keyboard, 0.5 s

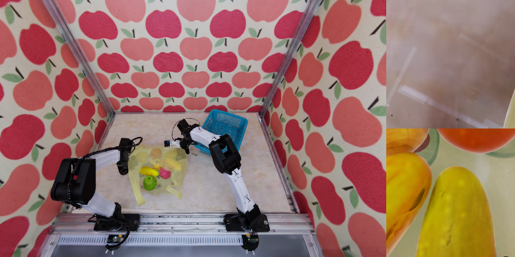R -106 837 496, -51 85 -10, -19 -1 98, 81. L -368 860 407, -9 98 17, 87 -1 49, 4. Camera 879, -1 77 64, 100 1 0

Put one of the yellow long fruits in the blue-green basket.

R> f1 s1 x14 L> x4
